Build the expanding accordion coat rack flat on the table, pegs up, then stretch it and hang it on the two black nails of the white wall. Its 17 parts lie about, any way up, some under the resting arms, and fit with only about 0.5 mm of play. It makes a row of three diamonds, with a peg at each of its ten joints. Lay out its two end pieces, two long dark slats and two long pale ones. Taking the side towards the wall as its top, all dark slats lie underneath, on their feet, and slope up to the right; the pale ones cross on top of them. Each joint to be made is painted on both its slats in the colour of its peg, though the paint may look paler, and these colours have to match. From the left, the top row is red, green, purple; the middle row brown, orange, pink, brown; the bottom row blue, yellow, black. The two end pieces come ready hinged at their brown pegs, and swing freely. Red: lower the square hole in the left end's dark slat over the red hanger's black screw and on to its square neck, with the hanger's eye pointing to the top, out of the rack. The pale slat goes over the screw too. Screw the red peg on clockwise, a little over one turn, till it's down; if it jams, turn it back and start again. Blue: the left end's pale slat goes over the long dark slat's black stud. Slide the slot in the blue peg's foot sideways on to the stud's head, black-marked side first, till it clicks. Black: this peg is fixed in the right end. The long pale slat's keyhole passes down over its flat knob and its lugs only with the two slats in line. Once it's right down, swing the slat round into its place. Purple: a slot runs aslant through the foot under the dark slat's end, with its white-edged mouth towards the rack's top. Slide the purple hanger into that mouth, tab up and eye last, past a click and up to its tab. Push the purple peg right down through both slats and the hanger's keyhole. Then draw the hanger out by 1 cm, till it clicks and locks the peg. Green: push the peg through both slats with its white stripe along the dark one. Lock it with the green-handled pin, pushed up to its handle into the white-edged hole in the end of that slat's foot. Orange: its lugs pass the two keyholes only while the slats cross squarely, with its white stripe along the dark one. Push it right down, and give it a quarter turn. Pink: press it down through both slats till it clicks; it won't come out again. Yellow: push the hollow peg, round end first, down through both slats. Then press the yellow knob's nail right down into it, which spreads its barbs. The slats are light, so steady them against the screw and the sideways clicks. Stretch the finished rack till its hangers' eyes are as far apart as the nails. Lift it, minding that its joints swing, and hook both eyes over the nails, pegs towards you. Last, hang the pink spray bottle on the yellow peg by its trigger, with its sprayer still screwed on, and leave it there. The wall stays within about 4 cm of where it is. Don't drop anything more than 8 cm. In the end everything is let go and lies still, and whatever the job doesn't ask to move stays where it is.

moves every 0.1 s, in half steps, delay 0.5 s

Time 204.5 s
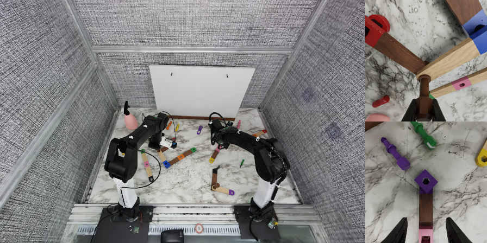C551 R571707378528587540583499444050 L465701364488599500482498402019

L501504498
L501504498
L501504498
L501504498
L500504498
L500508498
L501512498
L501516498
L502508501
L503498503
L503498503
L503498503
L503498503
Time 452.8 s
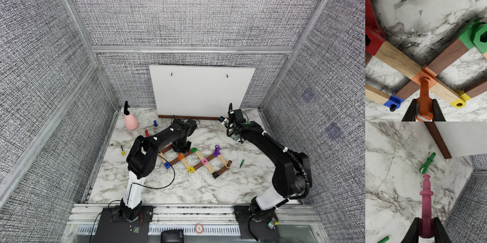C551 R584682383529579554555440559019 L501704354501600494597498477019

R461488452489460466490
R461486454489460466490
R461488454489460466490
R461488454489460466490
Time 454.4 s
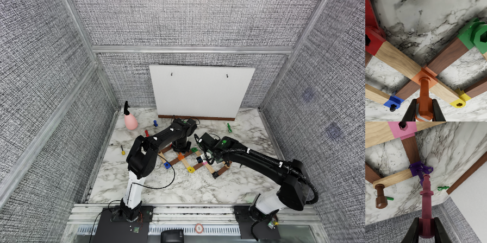C551 R551681352529576558452459578019 L501704354501600494597498477019

R453502487492460461490
R471510518492460461490
R488516540492462461490
R494510541496470470490
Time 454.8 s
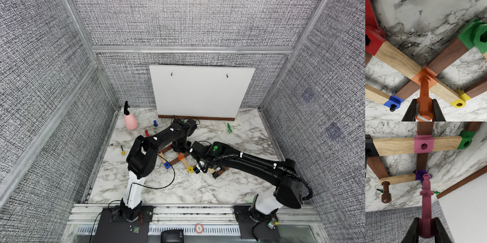C551 R542682344528575560431472567019 L501704354501600494597498477019

R494518534499480480490
R493528522500486485490
R494536518499490488490
R498536517499494490490
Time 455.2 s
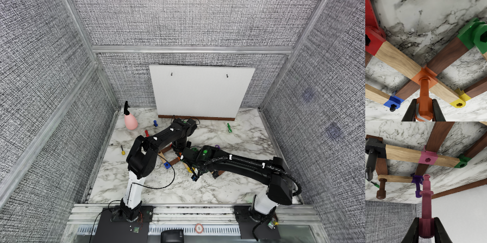C551 R536684343528574562416488552019 L501704354501600494597498477019

R496530517500496492490
R498526515502496493490
R497524513502496493490
R499524513500498492490
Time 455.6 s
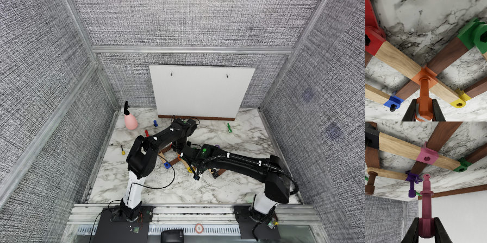C551 R535688346528573563411494546019 L501704354501600494597498477019

R499524513500498494490
R499520513500498494490
R500514508500498494490
R498508509500498494490
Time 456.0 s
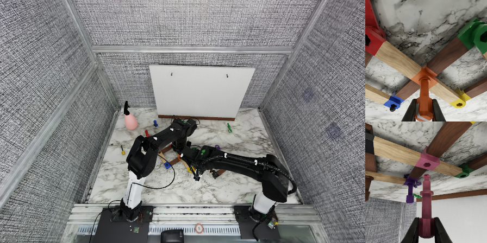C551 R535691347527572563410495544019 L501704354501600494597498477019

R500508506500500494490
R501508506500500492490
R501508506500500492490
R501504506500500494490
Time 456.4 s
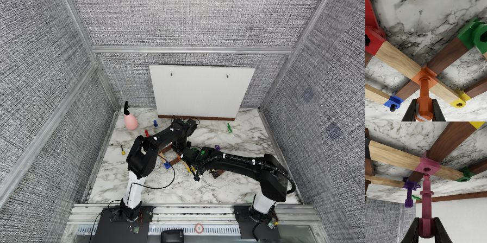C551 R535693348527572564410495543019 L501704354501600494597498477019

R500498506
R499492504
R499492502
R499496502
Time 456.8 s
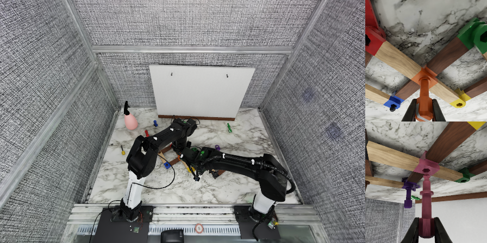C551 R535695348528572564410497543019 L501704354501600494597498477019

hold
hold
hold
R500504500
